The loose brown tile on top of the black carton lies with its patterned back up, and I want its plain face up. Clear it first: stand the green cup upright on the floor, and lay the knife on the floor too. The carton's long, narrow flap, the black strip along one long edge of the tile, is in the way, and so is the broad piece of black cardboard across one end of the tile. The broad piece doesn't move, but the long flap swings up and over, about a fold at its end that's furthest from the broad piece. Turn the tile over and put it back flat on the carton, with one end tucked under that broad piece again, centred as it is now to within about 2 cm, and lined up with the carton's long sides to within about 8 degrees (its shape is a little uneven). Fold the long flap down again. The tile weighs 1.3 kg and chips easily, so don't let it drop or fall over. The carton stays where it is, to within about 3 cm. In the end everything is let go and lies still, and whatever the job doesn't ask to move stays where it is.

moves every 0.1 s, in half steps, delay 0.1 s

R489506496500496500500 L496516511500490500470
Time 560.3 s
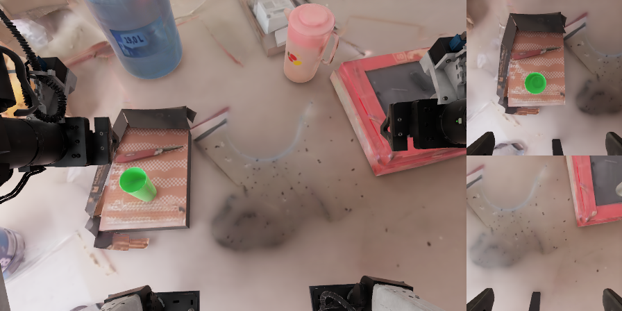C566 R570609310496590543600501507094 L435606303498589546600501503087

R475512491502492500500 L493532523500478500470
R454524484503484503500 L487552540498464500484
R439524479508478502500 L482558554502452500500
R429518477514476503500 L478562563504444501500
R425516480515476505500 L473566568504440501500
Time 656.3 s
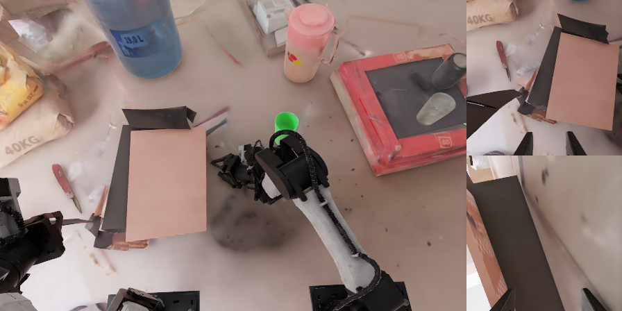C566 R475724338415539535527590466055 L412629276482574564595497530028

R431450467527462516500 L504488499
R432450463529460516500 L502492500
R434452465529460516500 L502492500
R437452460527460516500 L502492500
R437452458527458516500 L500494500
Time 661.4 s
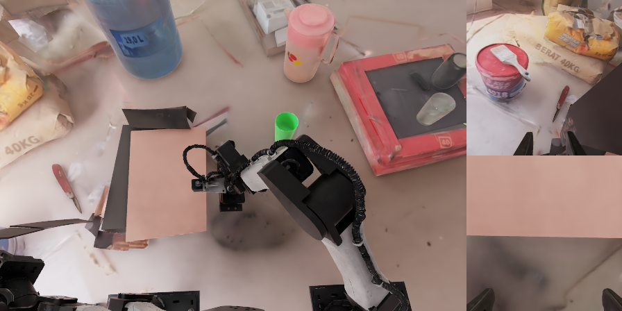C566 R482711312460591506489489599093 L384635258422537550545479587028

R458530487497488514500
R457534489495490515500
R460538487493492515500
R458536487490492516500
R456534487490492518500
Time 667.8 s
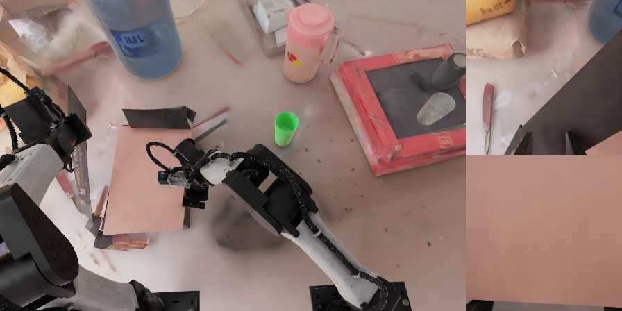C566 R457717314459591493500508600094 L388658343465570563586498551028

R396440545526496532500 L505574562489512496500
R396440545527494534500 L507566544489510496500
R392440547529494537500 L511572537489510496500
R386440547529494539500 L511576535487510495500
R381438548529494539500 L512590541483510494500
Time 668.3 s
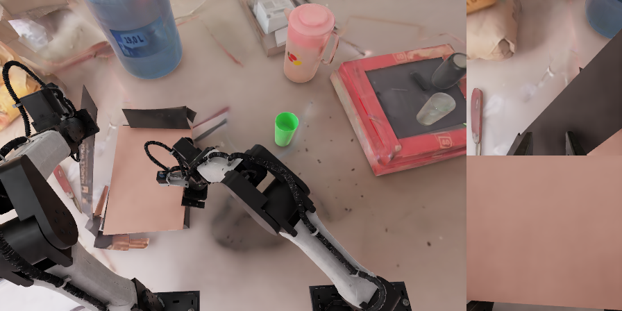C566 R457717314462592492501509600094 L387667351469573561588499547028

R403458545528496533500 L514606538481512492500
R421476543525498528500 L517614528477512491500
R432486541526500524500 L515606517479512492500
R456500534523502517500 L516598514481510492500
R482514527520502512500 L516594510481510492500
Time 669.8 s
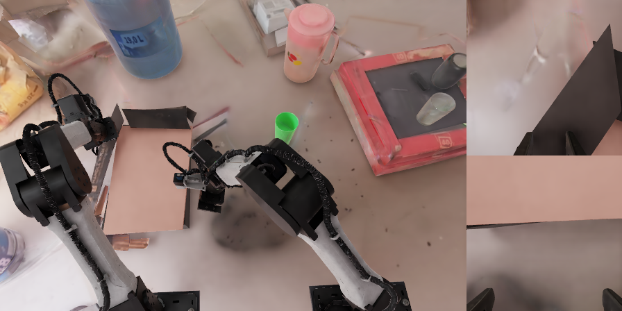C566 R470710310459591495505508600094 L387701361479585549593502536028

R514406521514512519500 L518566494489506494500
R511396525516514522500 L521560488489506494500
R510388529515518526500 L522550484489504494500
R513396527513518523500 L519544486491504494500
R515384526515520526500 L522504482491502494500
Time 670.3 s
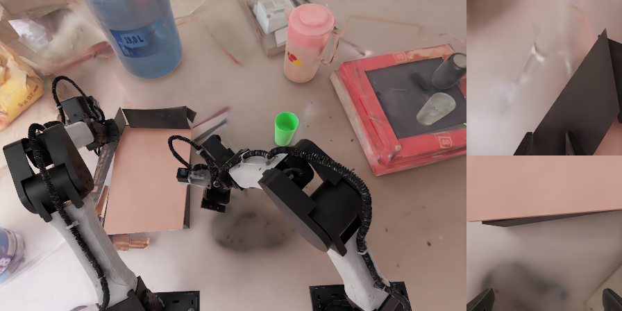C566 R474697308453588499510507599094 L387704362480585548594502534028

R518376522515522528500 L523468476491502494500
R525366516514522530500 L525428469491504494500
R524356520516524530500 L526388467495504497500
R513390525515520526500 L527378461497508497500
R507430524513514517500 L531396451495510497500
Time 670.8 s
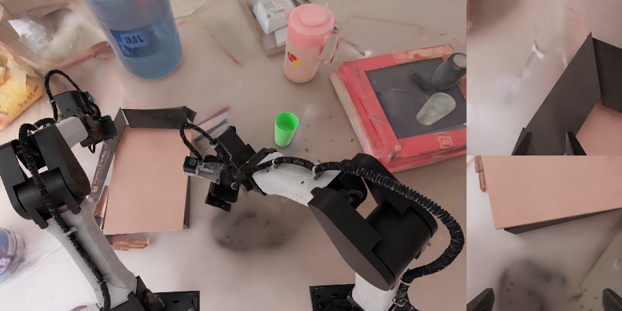C566 R478677308442581507519505598094 L388689360480585549594503533028

R503468523508510510500 L535436440489510494500
R508482520507508506500 L538462426484512490500
R508482522507508506500 L539468420484514490500
R508482522509508506500 L539464424485516493500
R504480519509506506500 L529470441489512494500
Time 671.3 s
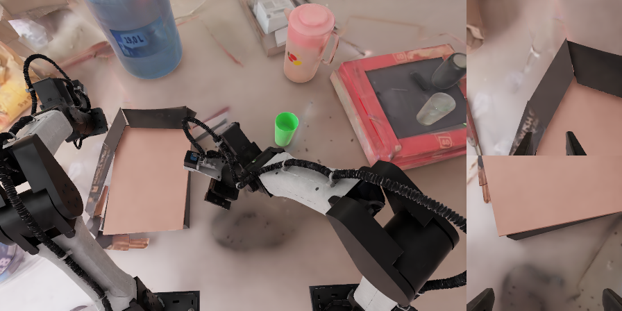C566 R479676308440580509522505598094 L394673351485586548597503524028

R499478516509504506500 L521472449491510494500
R495478515509502504500 L519484449491508494500
R498486512505502503500 L520490445490508492500
R501496506 L519490449491506492500
R503500505 L515488456493504494500
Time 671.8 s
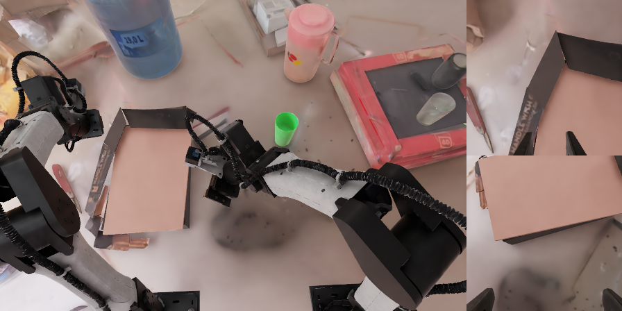C566 R478673310438578512522503597094 L396668347488587548598503520028

L515492460493504494500
L514496462491504494500
L514498462491504494500
L512498462491504494500
L512496464493502494500
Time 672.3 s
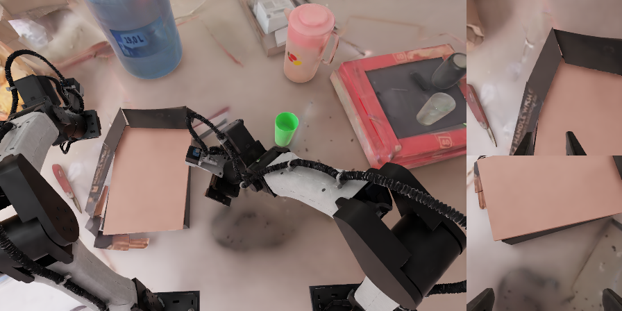C566 R479673310438578512523503597094 L397664344489587547599504517028

L511500468495502493500
L511506470495500493500
L510510471493500492500
L508512473493500494500
L507510475495500495500
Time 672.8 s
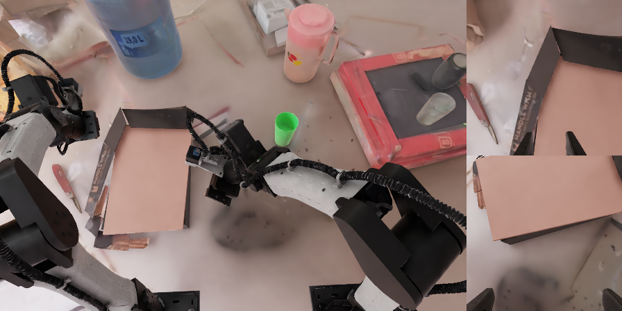C566 R479673310438578512523503597094 L398664343490588547599503516028

L507510477495498495500
L506508481495498495500
L504502489
L503500495
L501500496
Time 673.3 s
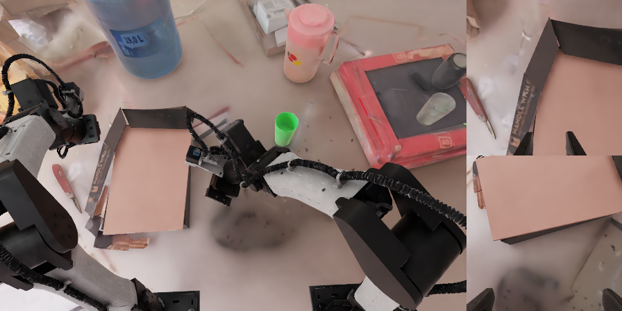C566 R479673310438578512523503597094 L399665341491589545599502516028

hold
hold
hold
hold
hold
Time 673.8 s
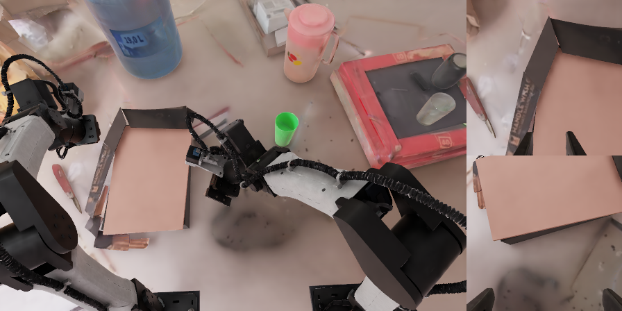C566 R479673310438578512523503597094 L398665340491589545599501516028

hold
hold
hold
hold
hold
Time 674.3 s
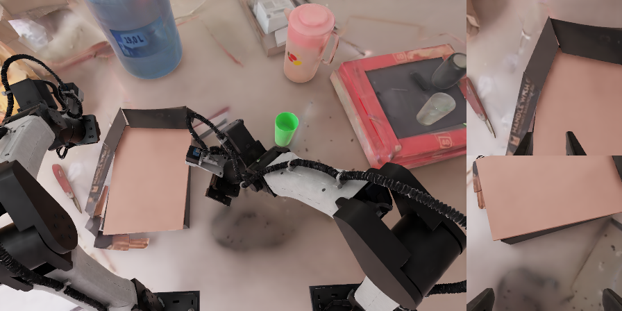C566 R479673310439578512523503597094 L398665340491589545599501516028

hold
hold
hold
hold
hold
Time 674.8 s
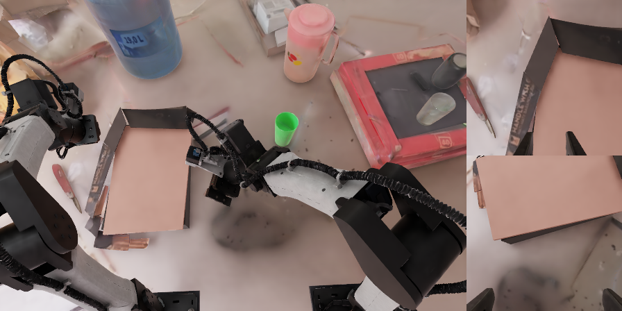C566 R479673310439578512523503597094 L399665340491589545599501516028

done
